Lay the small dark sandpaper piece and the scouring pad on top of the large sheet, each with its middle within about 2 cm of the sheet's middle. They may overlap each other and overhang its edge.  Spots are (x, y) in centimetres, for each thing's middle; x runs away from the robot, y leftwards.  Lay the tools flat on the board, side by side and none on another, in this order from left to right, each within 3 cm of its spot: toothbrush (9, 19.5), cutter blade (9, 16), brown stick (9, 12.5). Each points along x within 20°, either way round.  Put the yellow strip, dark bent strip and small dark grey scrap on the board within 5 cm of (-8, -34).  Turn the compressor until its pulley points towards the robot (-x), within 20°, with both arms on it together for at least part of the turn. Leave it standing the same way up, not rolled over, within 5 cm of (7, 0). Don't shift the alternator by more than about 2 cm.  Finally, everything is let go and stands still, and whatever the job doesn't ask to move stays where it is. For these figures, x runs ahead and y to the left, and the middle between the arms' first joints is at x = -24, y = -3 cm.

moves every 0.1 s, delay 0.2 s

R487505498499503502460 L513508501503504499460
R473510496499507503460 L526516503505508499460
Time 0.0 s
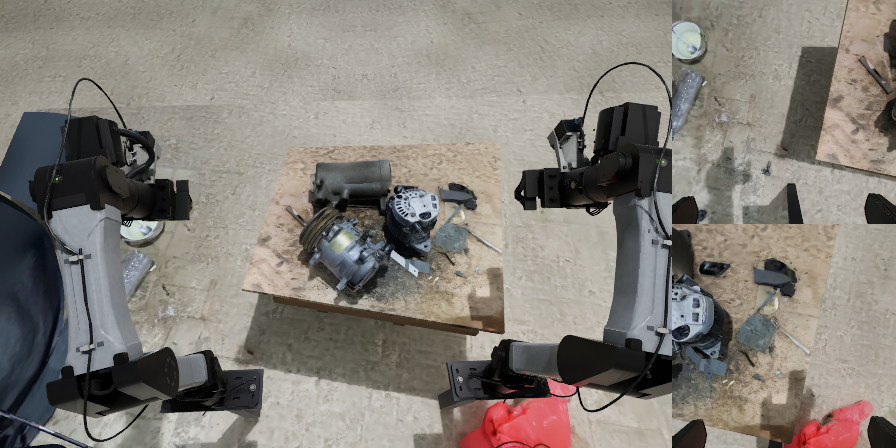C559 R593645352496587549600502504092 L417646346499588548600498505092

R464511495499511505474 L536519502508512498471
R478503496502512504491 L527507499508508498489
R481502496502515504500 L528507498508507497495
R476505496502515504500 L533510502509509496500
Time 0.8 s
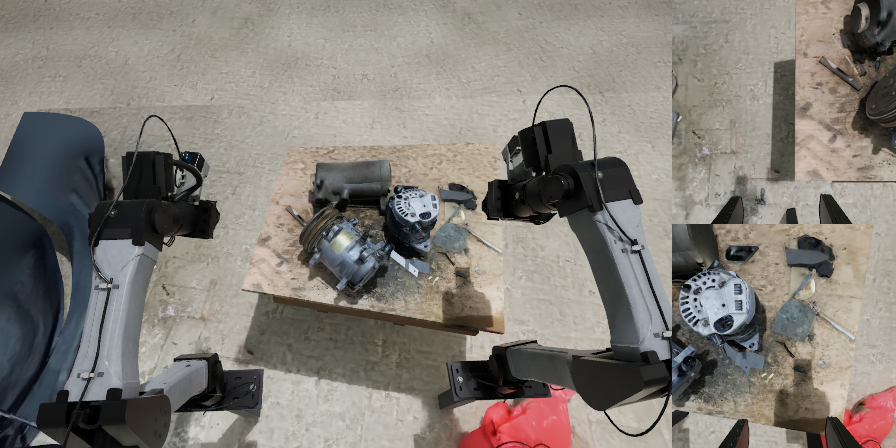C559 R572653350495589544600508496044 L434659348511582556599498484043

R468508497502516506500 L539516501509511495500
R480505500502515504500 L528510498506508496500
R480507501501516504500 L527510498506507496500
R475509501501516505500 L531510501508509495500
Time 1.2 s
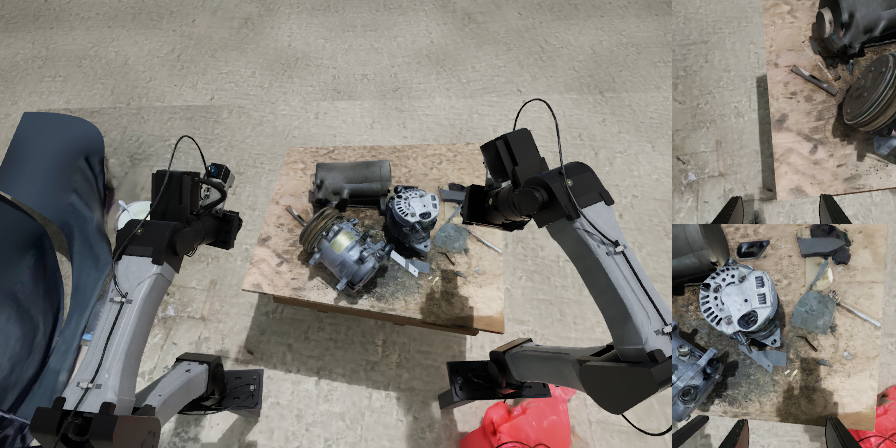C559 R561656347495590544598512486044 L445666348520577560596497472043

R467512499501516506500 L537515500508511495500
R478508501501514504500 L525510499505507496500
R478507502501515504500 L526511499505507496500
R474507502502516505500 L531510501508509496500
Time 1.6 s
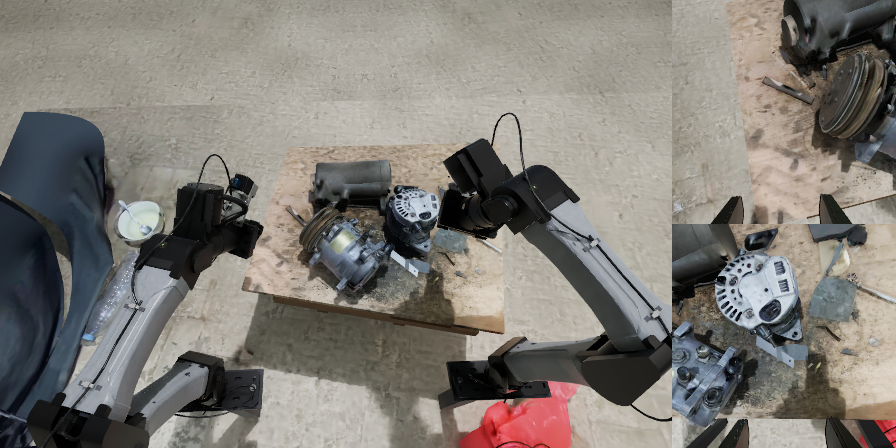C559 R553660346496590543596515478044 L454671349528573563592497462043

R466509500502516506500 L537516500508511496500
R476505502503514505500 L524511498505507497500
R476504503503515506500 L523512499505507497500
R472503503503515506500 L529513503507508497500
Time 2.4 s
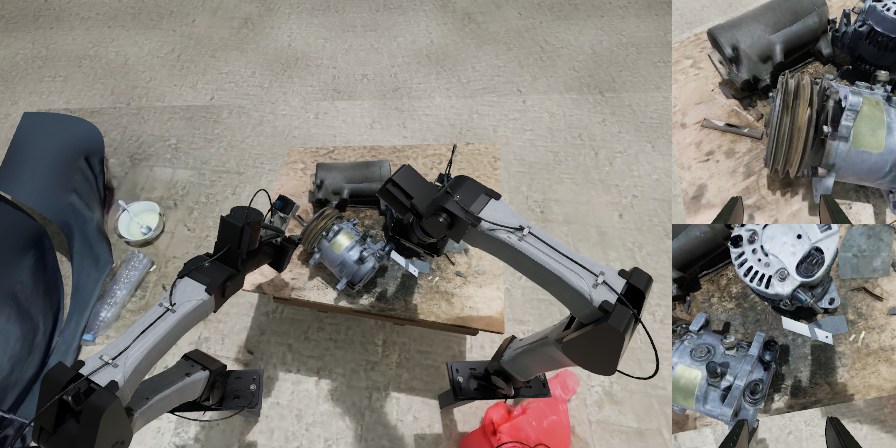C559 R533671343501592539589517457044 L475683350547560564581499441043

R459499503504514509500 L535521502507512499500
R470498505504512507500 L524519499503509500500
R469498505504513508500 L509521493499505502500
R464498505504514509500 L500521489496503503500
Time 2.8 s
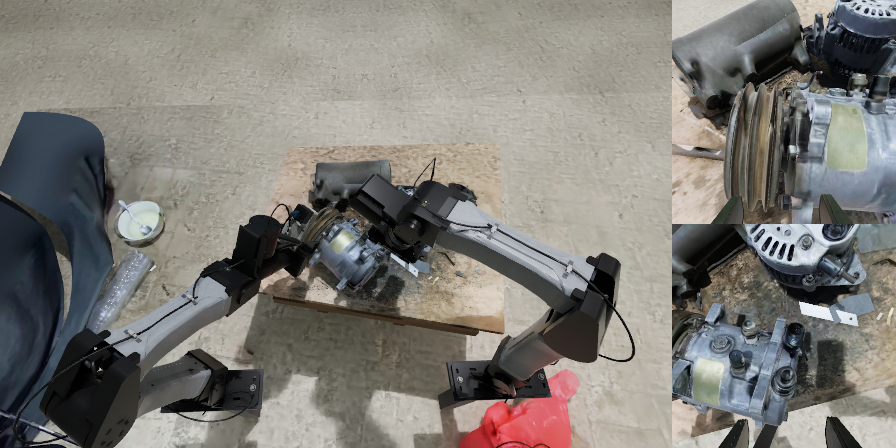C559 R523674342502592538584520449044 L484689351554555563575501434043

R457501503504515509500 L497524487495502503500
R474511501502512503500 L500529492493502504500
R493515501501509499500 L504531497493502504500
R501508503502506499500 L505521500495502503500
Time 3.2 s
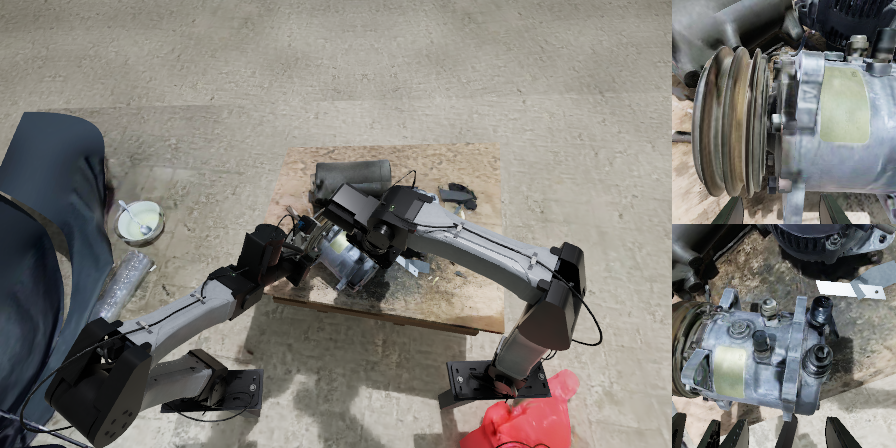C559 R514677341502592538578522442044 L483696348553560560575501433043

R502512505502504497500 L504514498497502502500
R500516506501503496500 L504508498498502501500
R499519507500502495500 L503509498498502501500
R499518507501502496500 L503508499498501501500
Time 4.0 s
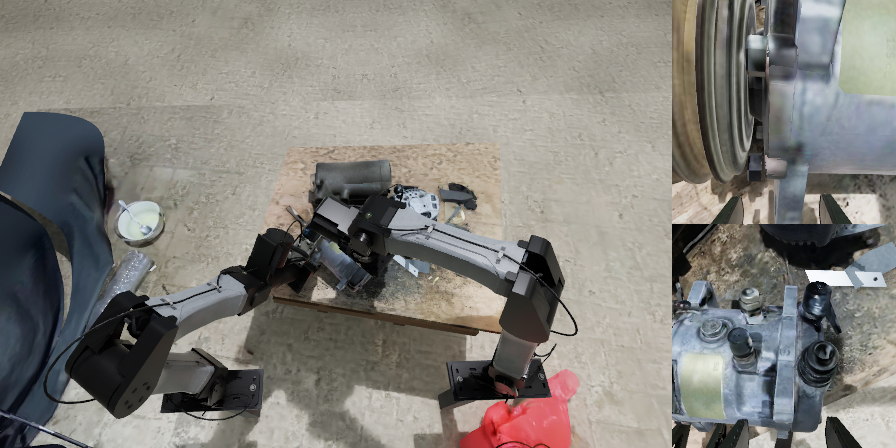C559 R513686341509593534577515438044 L483707347549569553574499433043

R499511505501501497500 L503498500
R499510505501501497500 L503498500
R499508505501501497500 L503498500
R499506505 L503498500
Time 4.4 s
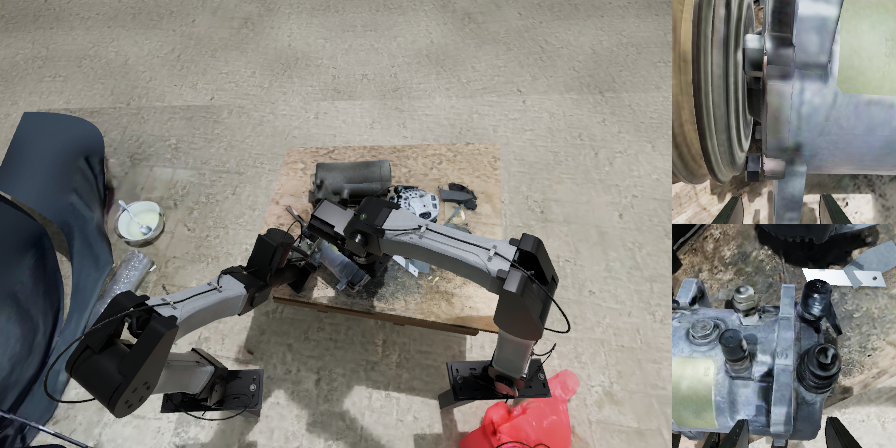C559 R513689341511594533577513437044 L483707347549569553574499433043

R499502505 L503498501
R499500505503501500500 L503498501
R499499505503501500500 L502498500
R500500505503501500500 L502498500
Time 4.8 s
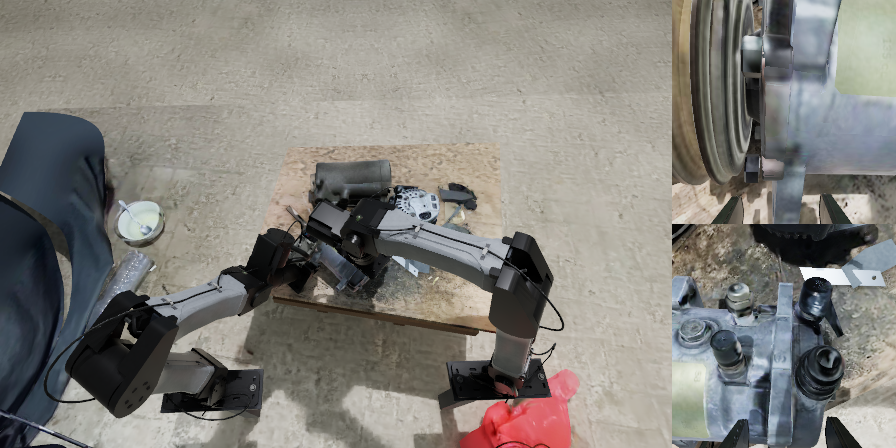C559 R513691341513594532577511437044 L483707347549569553574499433043

R500500505503501500500 L502498500
R500499504503501500500 L502498500
R500499504503501500500 L502498501
R500499505503501500500 L502499501
R500498505503501500500 L501499501
R500498505503501500500
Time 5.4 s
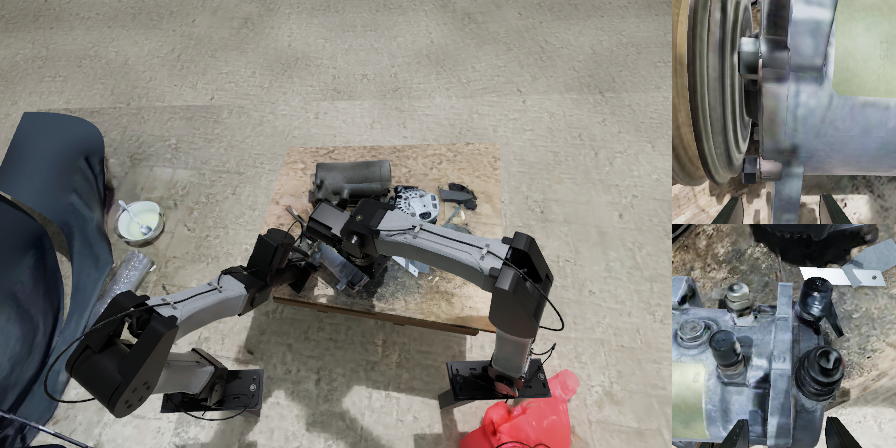C559 R513691341513594532577510437044 L483707347549569553574499433043

R499498505503501500500
R499498505503501500500
R499498505503501500500
R500498505503501500500
R500498505503501500500
R499499505
R499499504
R499499504
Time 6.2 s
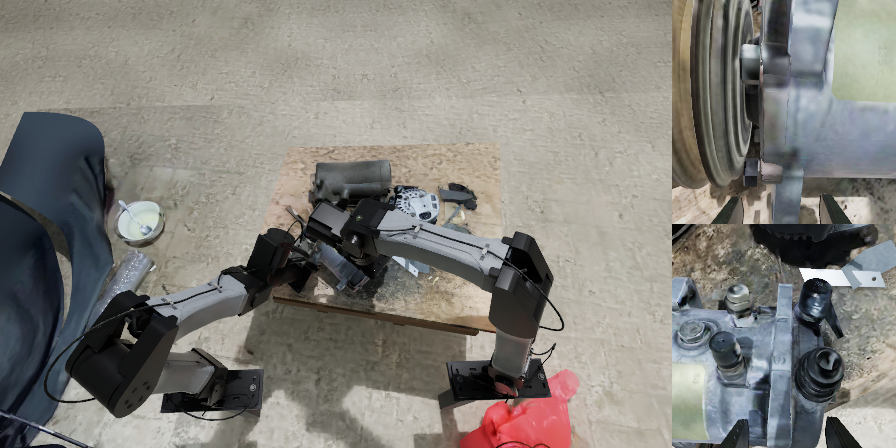C559 R513691341513594532577511437044 L483707347550568553574499433043

R499499504
R499499504
R499499504
R500499503
R500499502
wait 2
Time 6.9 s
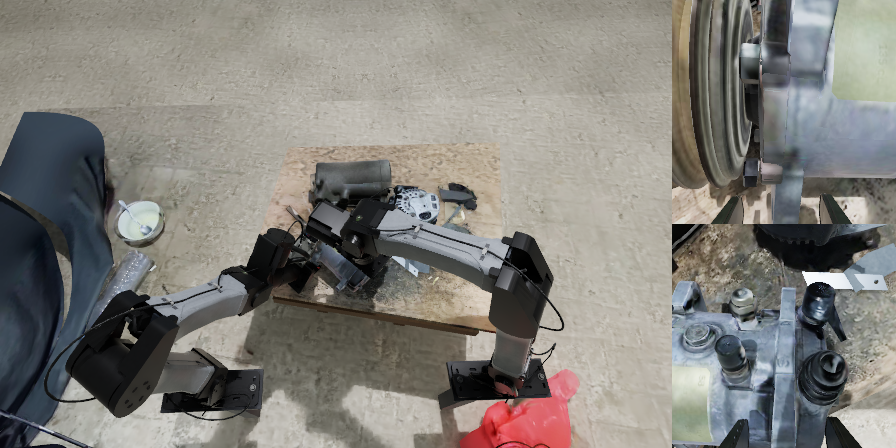C559 R513691342514593534577512437044 L483707347550568553574499432043

hold
R499500501500501500460 L500500500500500500460
R499500501500501500460 L500500500500500500460
R499500501500501500481 L500500500500500500482
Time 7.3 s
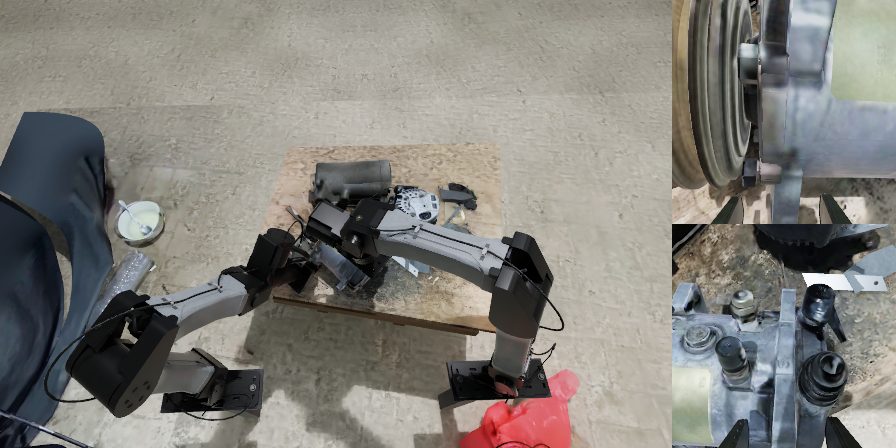C559 R513691342514593534577512437019 L483707347550568553574499432019

R500500500499499499489 L500500500499499499487
R500500500499498499488 L500500500499499499487
R500500500499498499488 L500500500499499499487
hold
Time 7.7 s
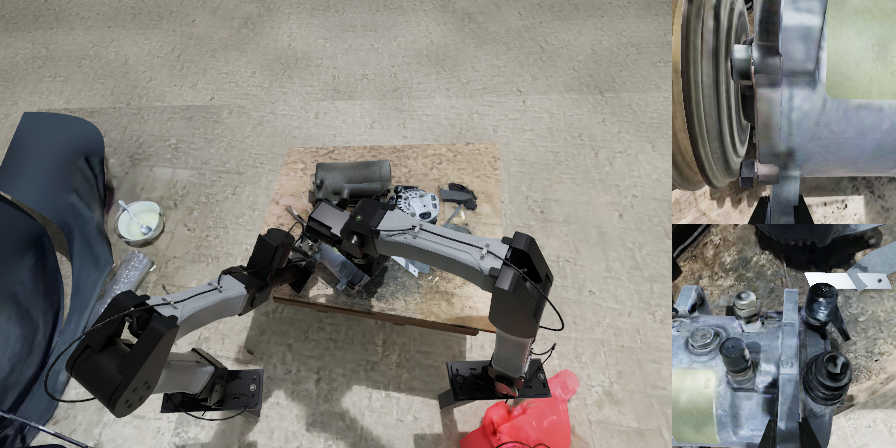C559 R512690342513593535575514436012 L484707347550568553573500431014

hold
R503499499 L500503496497499499490
R505499499500498498490 L499507491496499500490
R508498500500496497490 L499511486495498500490
R511497500500495496490 L499514480493497501490
R515496501501491496490 L499518473492494501490
R518495502502489495490 L499522467490492501490
R519494503502485495490 L501521464490488500490
R520494505502482495490 L503520463489486500490
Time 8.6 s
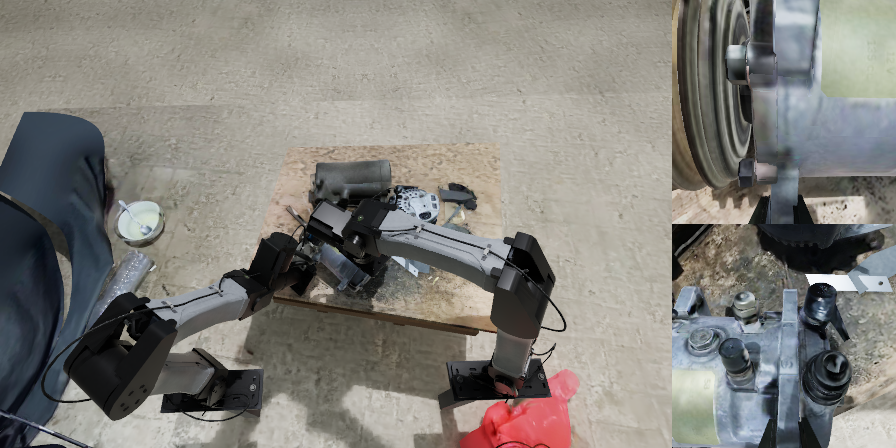C559 R513690343511593536578514439012 L484707345546568558576504435013

R520493507502480495490 L505519463489484499490
R519492508503479495490 L506519464489483499490
R515490509503478496490 L507517465490483498490
R513489510504478497490 L508516466490483498490
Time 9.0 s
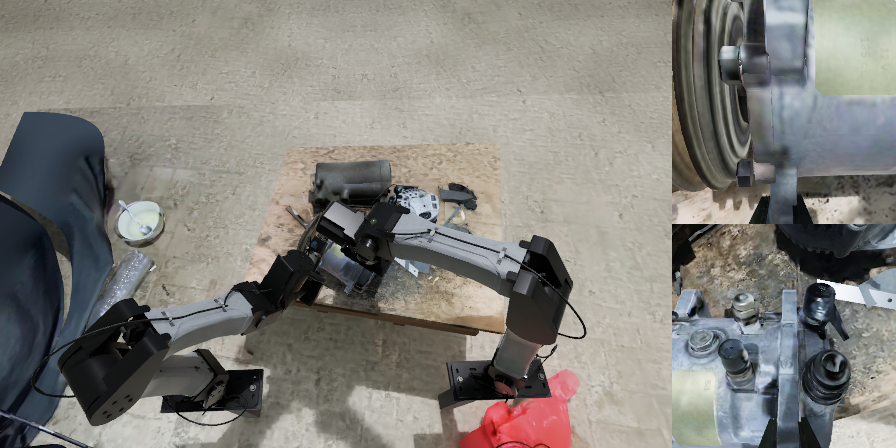C559 R514690343506593538586514451012 L485707341536567565585506447013

R508484514506478499490 L509515469491483497490
R504479518508478501490 L509514470491482497490
R499477518508480502490 L506513476492483497490
R495475517508482504490 L503511482494485497490
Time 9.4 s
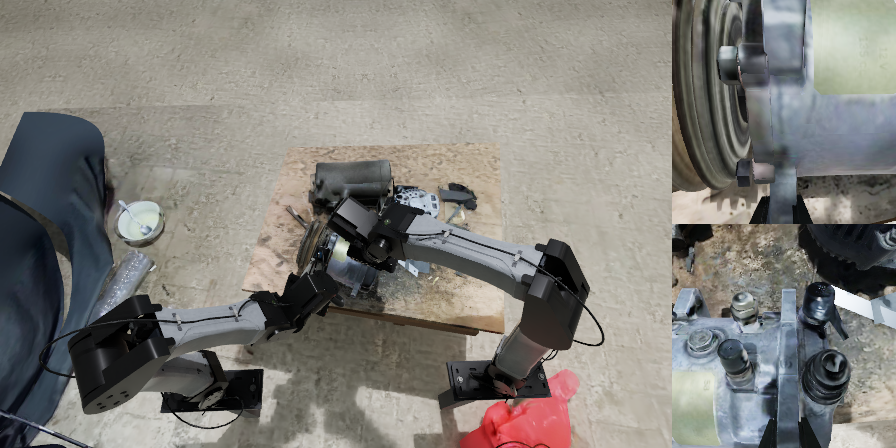C559 R515690343498593537594514470012 L487707336521567571594507465013

R491473516508483506490 L500509487496486497490
R486471515508483509490 L498507489497485498490
R485471517508478509490 L499503493499484497490
R485471520508474508490 L499499498501483496490
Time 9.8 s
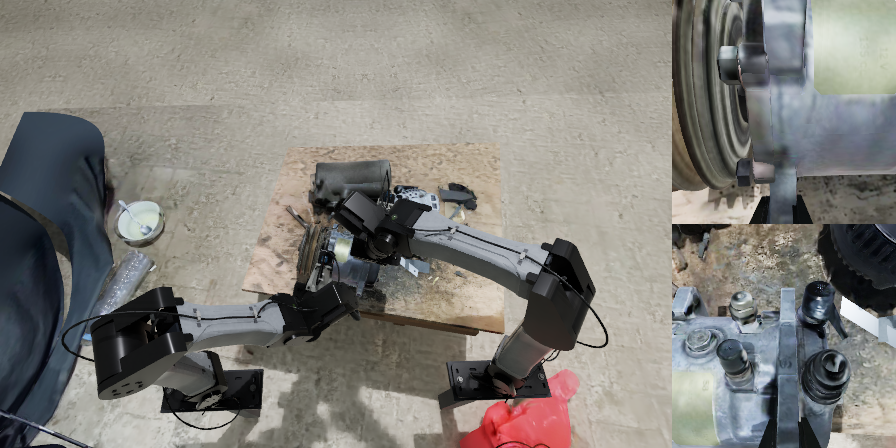C559 R516690345494593535598513484012 L489707333510567574598507480013

R489478514506478506490 L499495501502483496490
R492483508505483505490 L499492504504483496490
R493486505504487504490 L497491505505485496490
R495489501503490503490 L497492504504489496490
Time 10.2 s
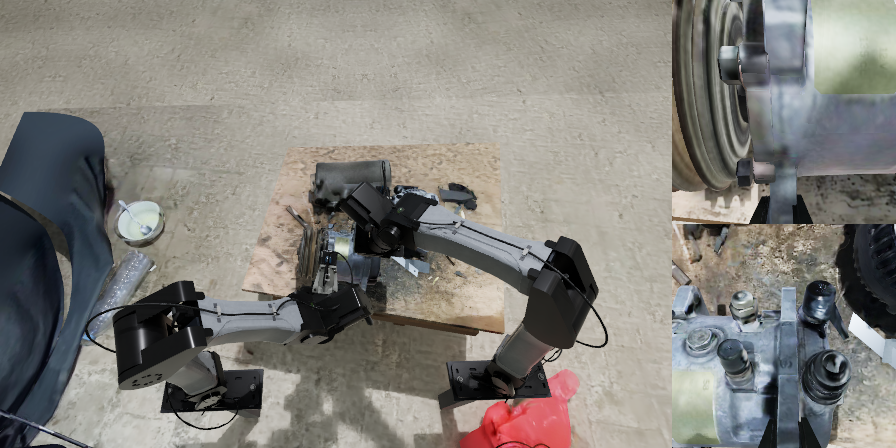C559 R516691348488594533599513497012 L491707333502567574600506493013

R497492499502492503490 L497493503504491495490
R498494498502493502490 L497493503503492495490
R500496497501493501490 L498494503503493495490
R501499496500493500490 L499494502502493495490
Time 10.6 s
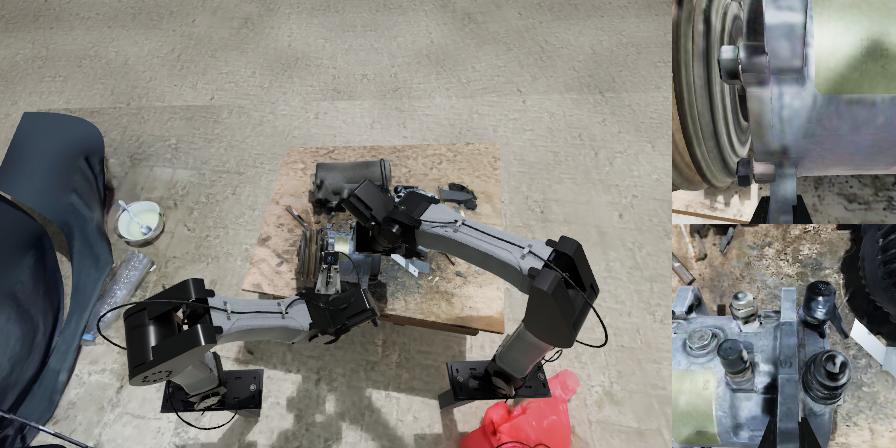C559 R516691349487593533599513501012 L491707333498567574600506497013

R501498496500493500490 L500496501501494495490
R501498496500493500490 L503497500500494494490
R501498496500493501490 L503497500500494494490
R501498497500493501490 L503497500500494494490
R501498496500493500490 L503497500500495494490
R501498496500493500490 L502497500500495494490
R500498496500493500490 L501497500500495494490
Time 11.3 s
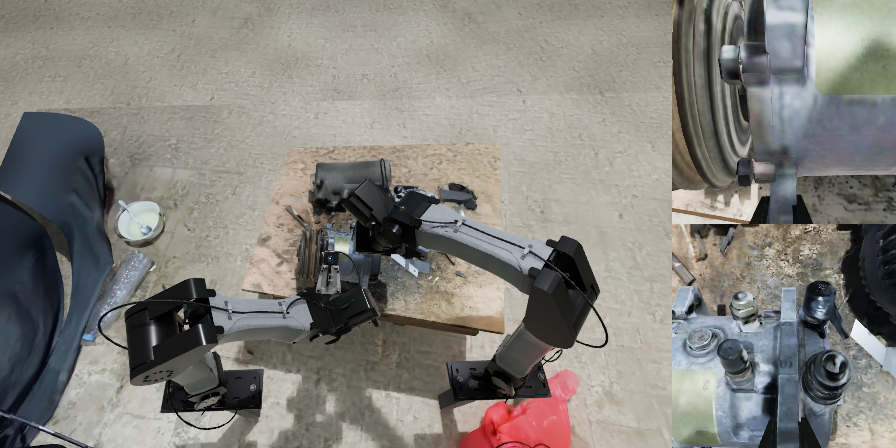C559 R516691349487593533599513501012 L491707333498567574600506497013

R500498496500493500490 L501497500500495495490
R501498496500493501490 L501497500500495495490
R501498496500493501490 L501497500500495494490
R501498496500493500490 L501497500500495494490
R501498496500493500490 L501497500500495495490
R501498496500493500490 L501497500500495495490
R500498496500493500490 L501497500500495495490
R500498496500493500490 L501497500500495494490
R501498496500493500490 L501497500500495494490
R501498496500493500490 L502497500500495494490
R501498496500493500490 L501497500500495495490
R501498496500493500490 L502497500500495494490
R500498496500493500490 L502497500501495494490
R500498496500494500490 L502497500500495494490
R500498496500494500490 L502497500500495494490
R501498496500494500490 L502497501500495494524
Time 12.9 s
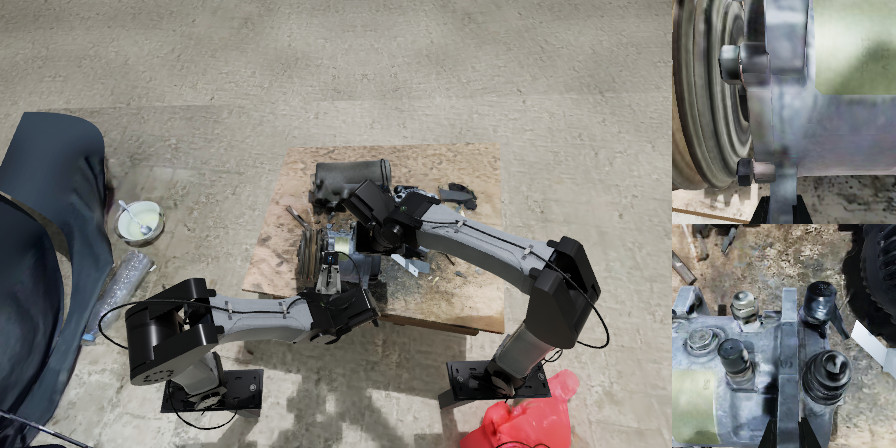C559 R516691349486593534599514502012 L491707333498567574600506497013

R501498496500494500490 L502498501500495494524
R500496500501494500490 L503484498502496491518
R500494503502493500490 L504469496504498490500
R500491506503492500490 L504454494506499487500
R499488508504491501490 L506444494508499484500
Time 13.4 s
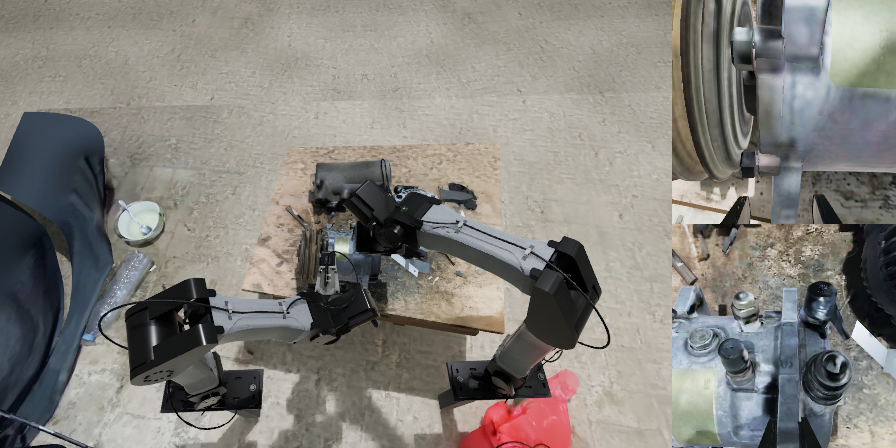C559 R516691349486593534599514503012 L491707332498569572600502501035

R498487509504492501490 L506447496508499484500
R497484512505490502490 L496451497504497490500
R496481515506489502490 L484453497500495496500
R495479517507488503490 L480452497498494496500
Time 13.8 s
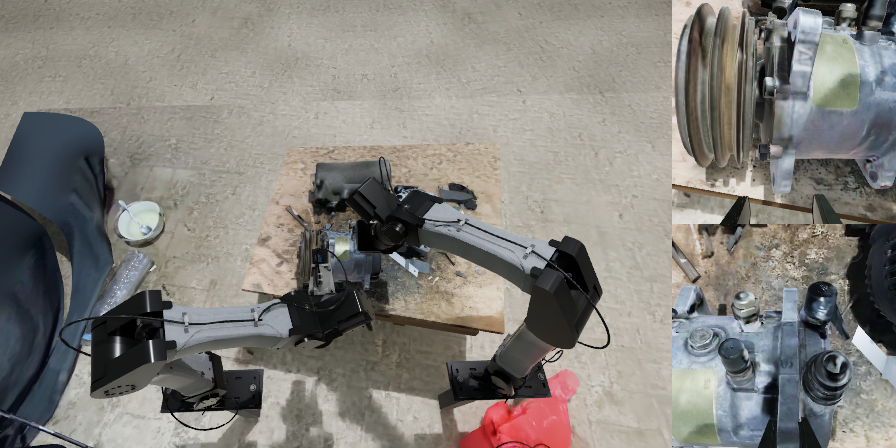C559 R516691350484593533599514508012 L491695328506567574599490501036

R495479515507490503490 L489461500500495494500
R493478517507488503490 L483466506499494494500
R492478519507485503490 L473470509497493498500
R490478522507481503490 L465467511495492498500
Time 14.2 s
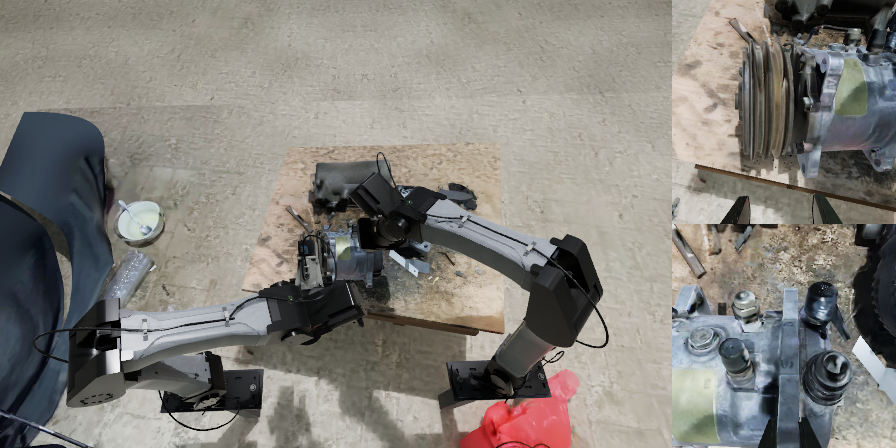C559 R516691352481593531598514516012 L485685326503570571599490505036

R490478519507485503490 L479472509498495497500
R488477519507484503490 L479480514498497498500
R487477520507483504490 L473488519496498501500
R485477521506480504490 L463489523495497502500
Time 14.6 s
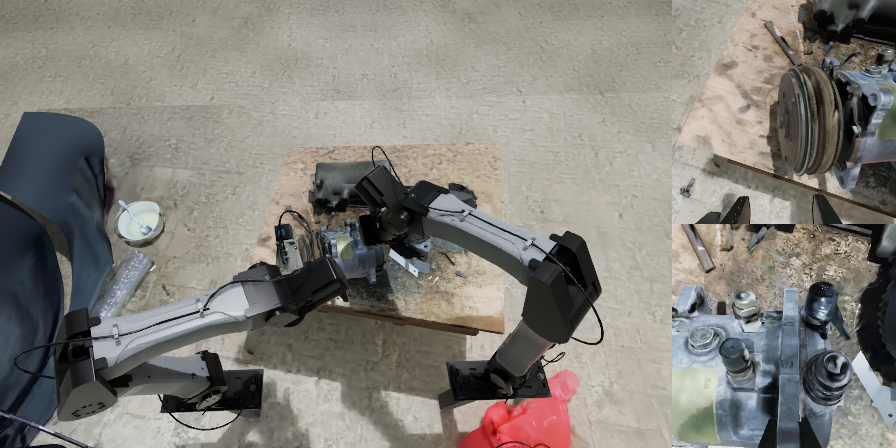C559 R516691354478593528595514529012 L475679329496576565598490517036

R486477518506484504490 L475488516497501502500
R484477517506483505490 L476489516497502502500
R483477517506482505490 L472490519496501503500
R481477519506480505490 L465490524496499503500
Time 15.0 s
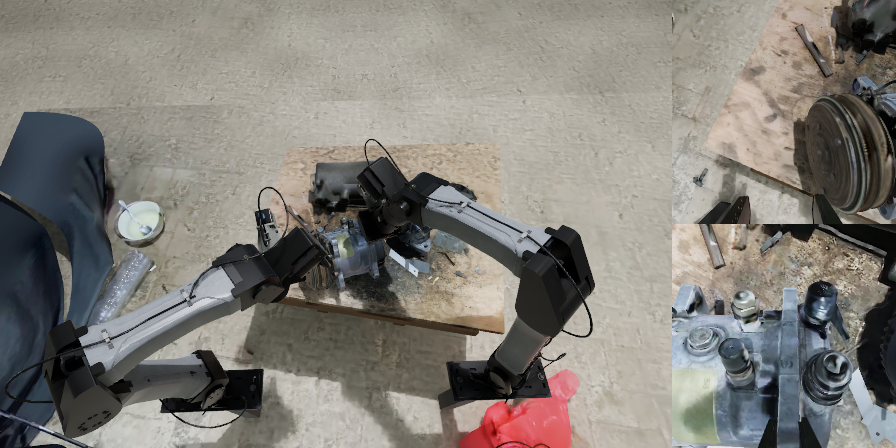C559 R516691357475593525590513541012 L466679335491580560597493524036

R483477516506484505490 L477489518498502502500
R481476514506483506490 L478490519497502502500
R480477514506482506490 L474491523496501503500
R478476515506479507490 L467492527495499504500
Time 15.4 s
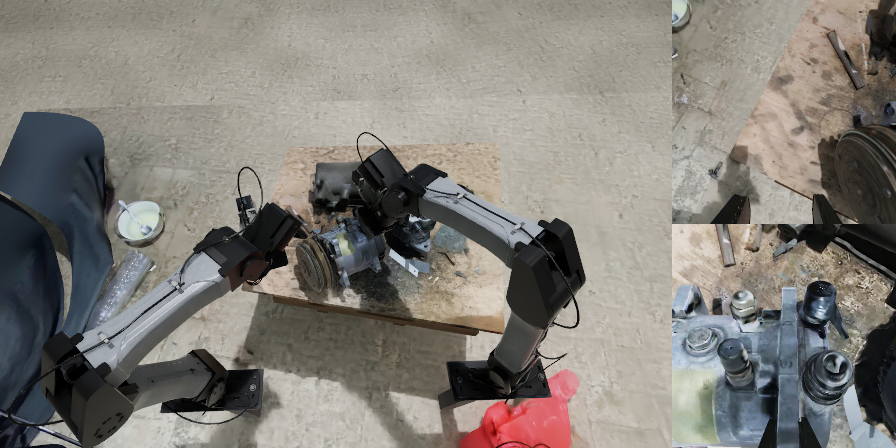C559 R515691360472594522584513552012 L456680341487584553596497529036

R479476512506482507490 L477494519497502503500
R476476512505479507490 L489493511499504502500
R473476513505475507490 L497491506501505502500
R470476513505470508490 L499490506502504502500
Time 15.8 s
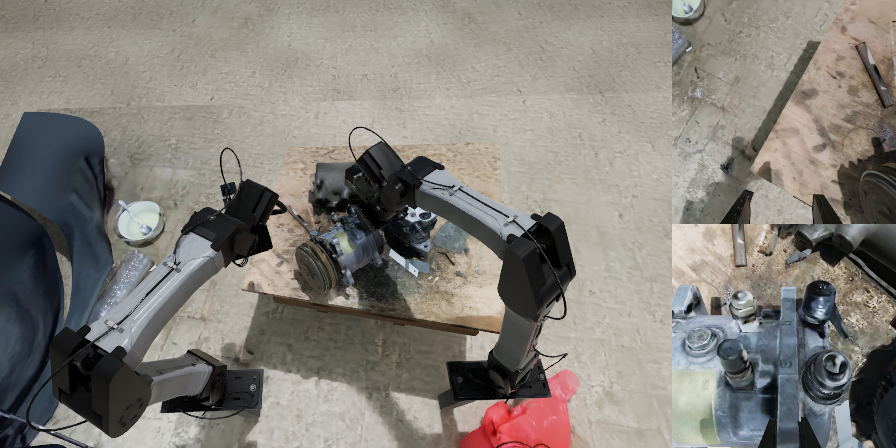C559 R513691364470594517576512564012 L447680347484587547594500533036

R467476511504468509490 L498490507503502502500
R465476509504466509490 L497490506503502502500
R464476507504466510490 L497490506503501501500
R464477504504466511490 L497490506503501501500
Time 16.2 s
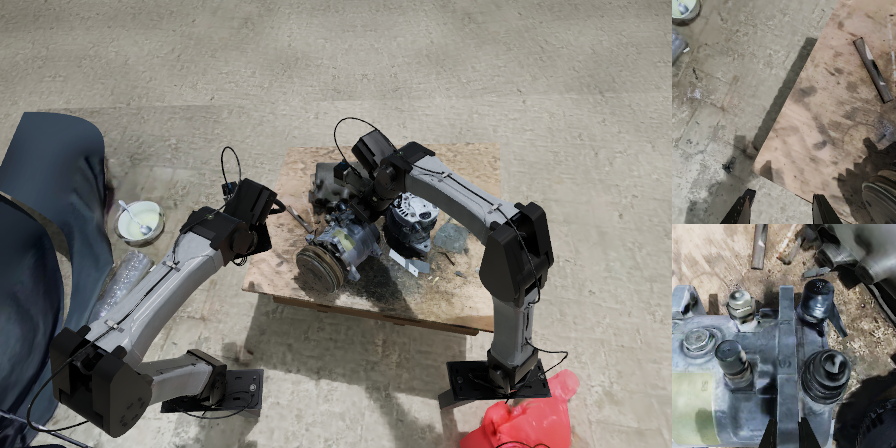C559 R510691368469594509561512578012 L448680347484587547595500531036

R463477501503466511490 L497490506503501501500
R465477498503470514490 L497490506503501502500
R466477495503474516490 L497490506503501502500
R468476493503477518490 L497490506503501502500
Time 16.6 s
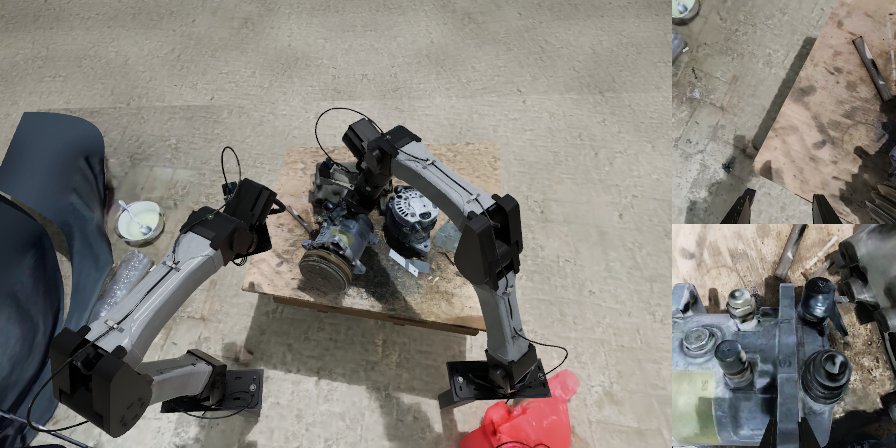C559 R505691372468595499535513593012 L448680347485587546595500531036

R468476493503477518490 L497490506503501502500
R467476492502477520490 L497490506503501502500
R466476492502477521490 L497490506503501502500
R466476491501477522490 L496492505503501502500
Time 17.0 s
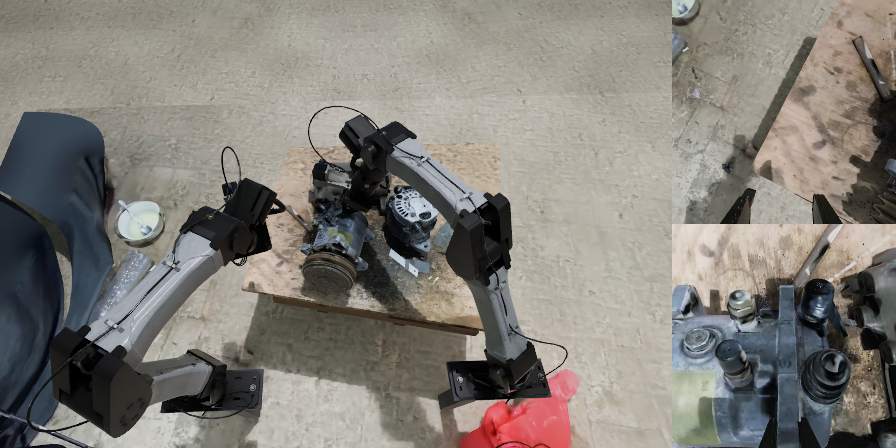C559 R502691372464593496522513597012 L448680347485587547595500530036

R466475491501477523490 L496495503
R471480492500482519490 L496497502
R476484492499487515490 L497496502
R480487493498491512490 L497497502
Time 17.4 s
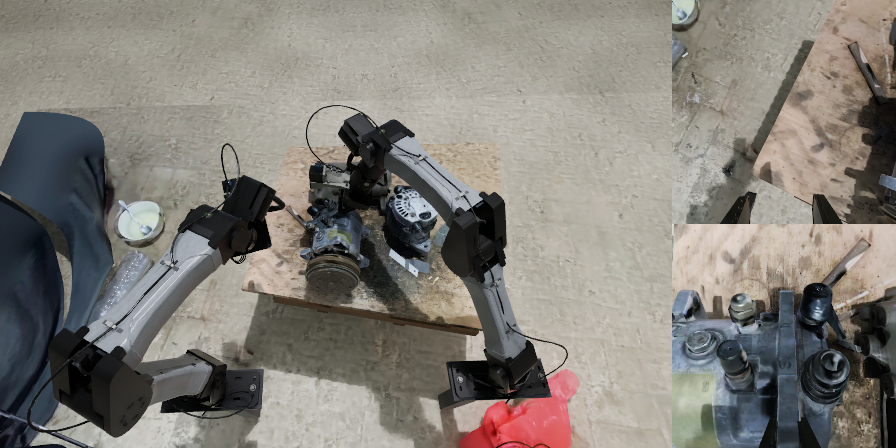C559 R499690372458590491505513599012 L448679348485587548596500529036

R481487493498493512490 L497497502
R483490493498493511490 L497497502
R484493493497494510490 L497497502
R486496493497494509490 L497497502
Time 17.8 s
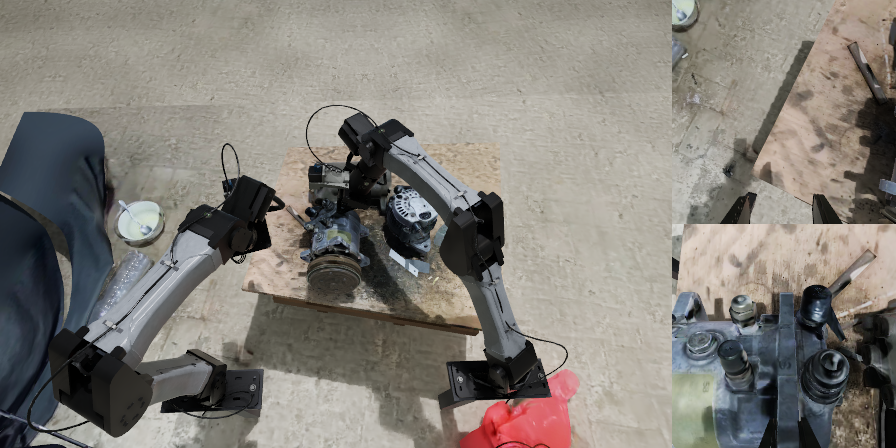C559 R498690372457590490503513599012 L448679348485586548596500529036

R487498494497494508490 L497497501
R487499494496494507490 L498498501
R487499493497494508490 L498498501
R486498494497494508490 L499498500
R486499493497494508490 L499498500
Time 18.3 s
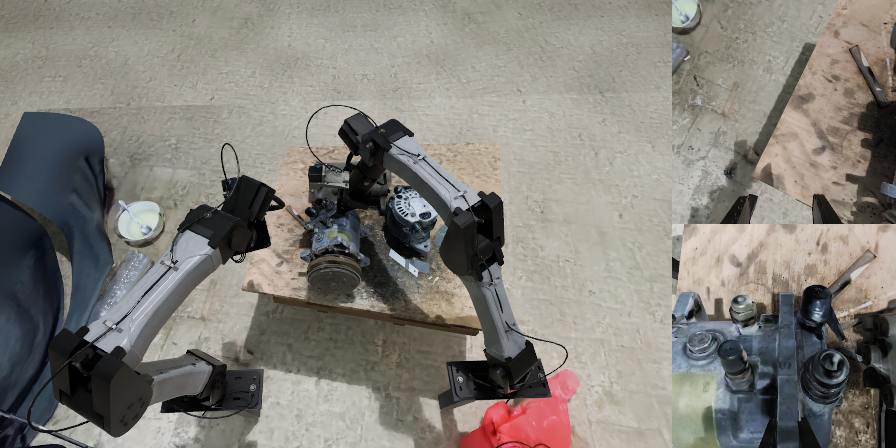C559 R498690373457590490503513599012 L447678348484586549596501529036

R486499493497494508490
R486499493497494508490
R487499493497494508490
R487499493497494508490
R487499493497494508490
R486499493497494508490
R486499493496494508490
R488499494496495507490
R488499494497496507490
R488499494497496506490
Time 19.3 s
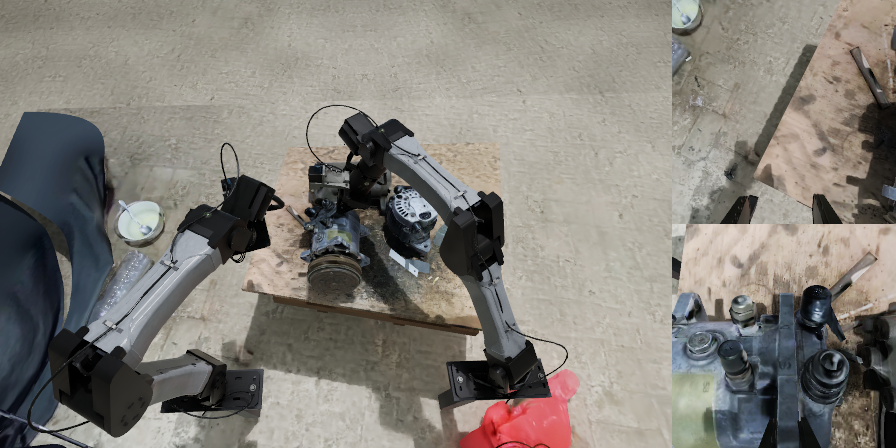C559 R498690373456589489502513599012 L447678348484586549596501529036

R488499494496496506490
R488499494497496506490
R488499494497496506490
R488499494497496506490
R488499494497496506490
R488499494497496506490
R488499494497496506490
R488499494497496506490
R489499494497496506490
R489499494497497506490
R490499494497497505490
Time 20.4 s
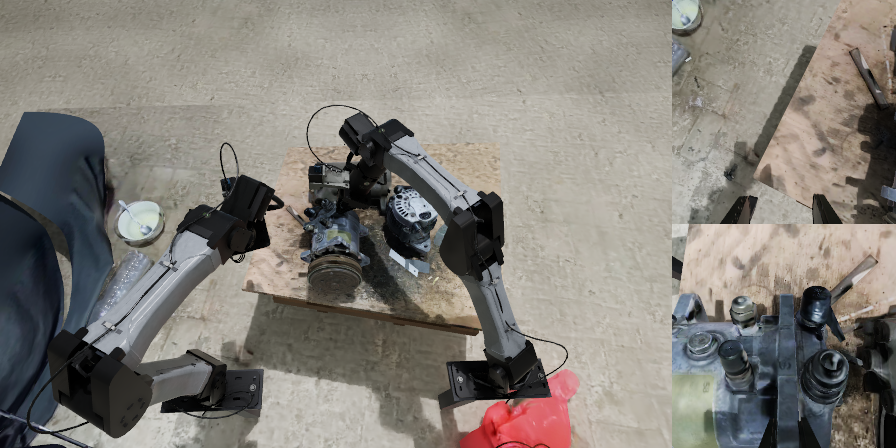C559 R498690373456589489500513599012 L447678348484586549596501529036

R491499494496498504490
R491499494497498504490
R491499495497498504490
R495499497498499502519 L504507512498498498519
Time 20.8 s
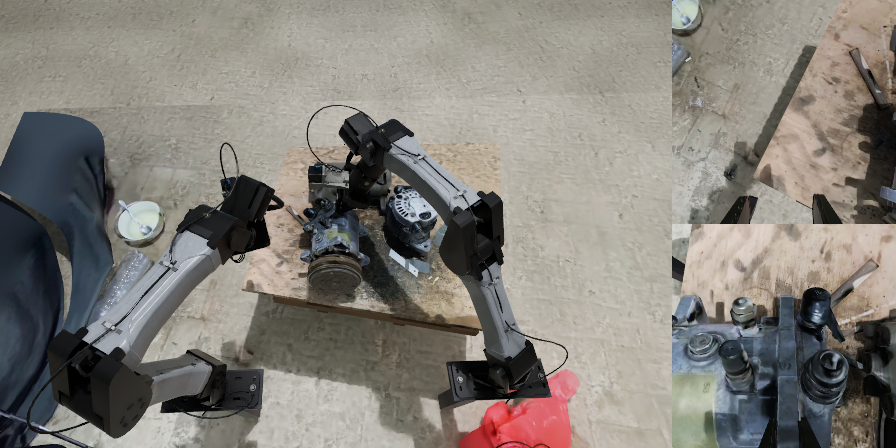C559 R498690373455588488500513599012 L447678348484586549596501529036

R499498499500500501519 L508514525497497497519
R502498501501502499514 L511521531496497496509
R505494501501505497500 L514529530493497495500
R507489500500506497500 L515529531493496494500
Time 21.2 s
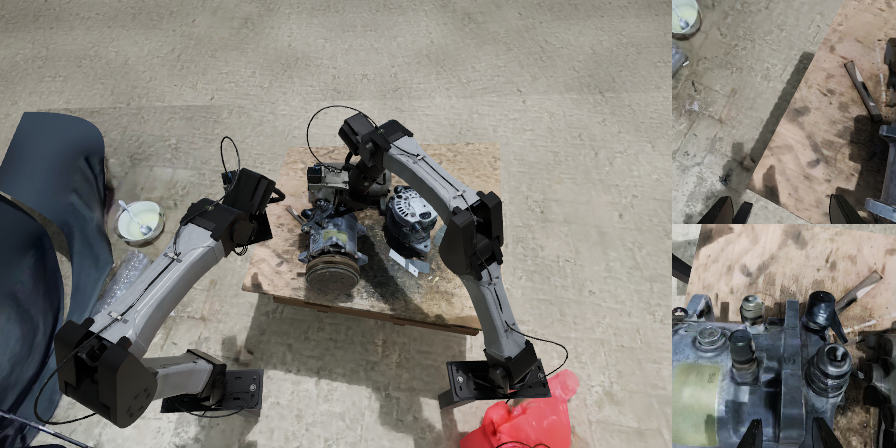C559 R496690373452587488494511599030 L448679355484585550595500532054

R507485500501507498500 L516527531494496493500
R507471499503507500500 L516528531494495493500
R508457498506507502500 L516529532494495492500
R509448497508507503500 L516528531494495492500
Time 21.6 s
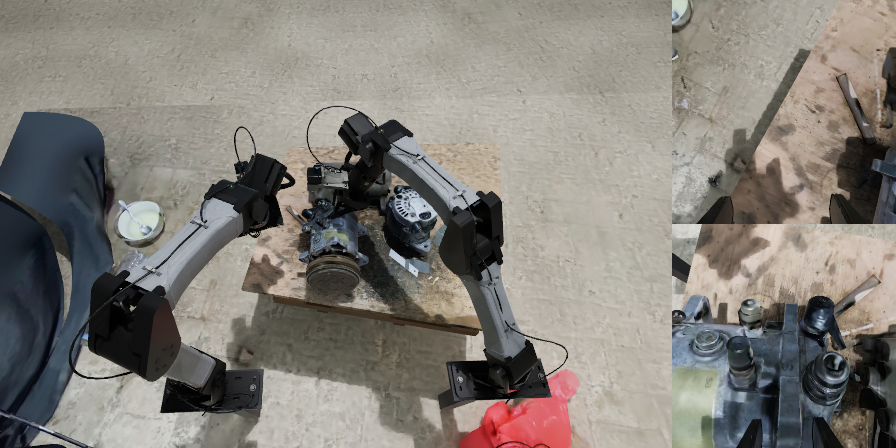C559 R496690373452587488493510599030 L452685365485588546594499534054

R514458494505514503500 L516530530493495492500
R519476492502520501500 L517530531493495492500
R523492490497524498500 L516530530494495493500
R525500491494527497500 L516531530493495493500
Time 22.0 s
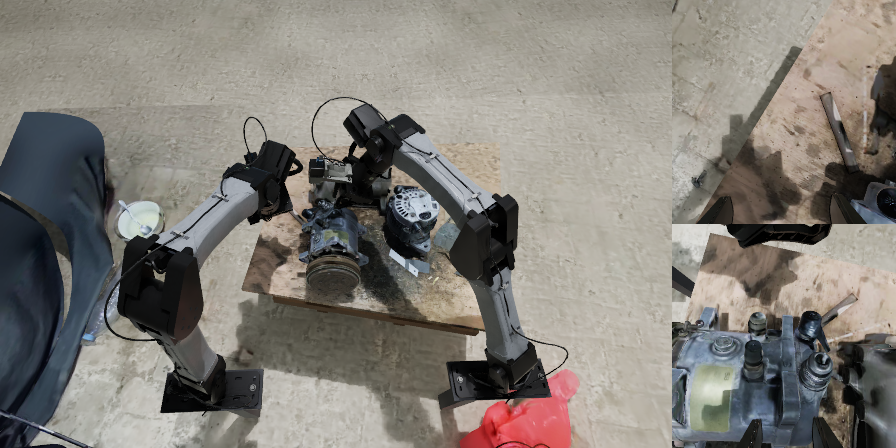C559 R497681372446584495494502600030 L456691376487590542592496538054

R526501493494529497500 L516532531493495492500
R526498493495529497500 L515532529493495492500
R526496494495530498500 L514534527492495493500
R526497495496531498500 L516535527492495493500
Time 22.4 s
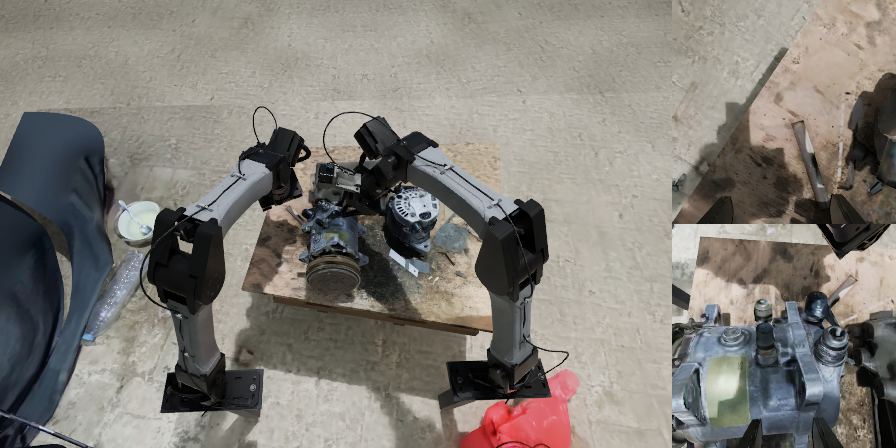C559 R501683368446584501509504600030 L461697388490591539590492542054

R526498495495530498500 L515534527492495493500
R527500495495531498500 L508541505489496495500
R527501495495532499500 L501548486486497498500
R526500496496530499500 L498547476485497499500
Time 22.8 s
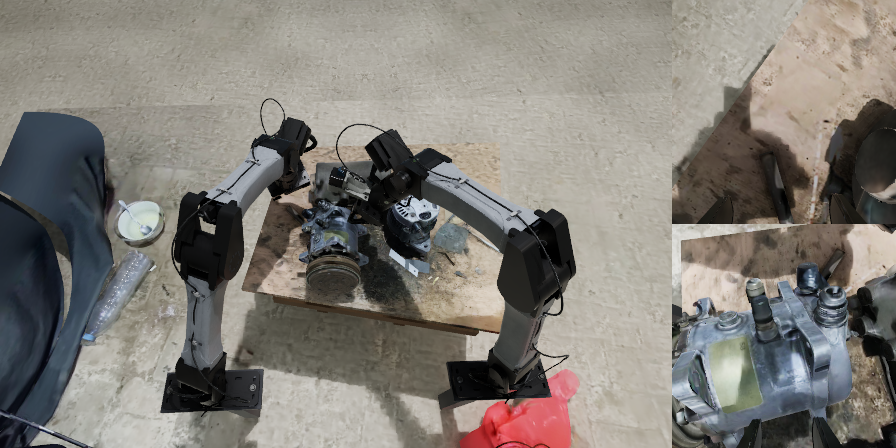C559 R506685364446584510527506596030 L465703398492593535588491546054

R528501495495533499500 L499542477486498500500
R530503494495535499500 L499537481488498499500
R532505492495538500500 L500530484491498499500
R533505492495539500500 L501527485491498499500
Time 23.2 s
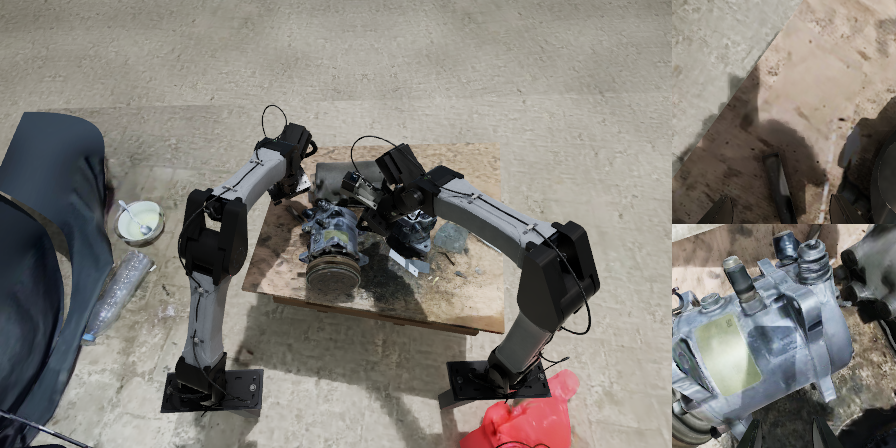C559 R513689361449584519549510587030 L464709397491595529588494547054

R534505492495540500500 L501526486492498499500
R534505494496541501500 L501525487492498499500
R534506494496541501500 L501525487492499499500
R534506494496542501500 L501525487492499499500
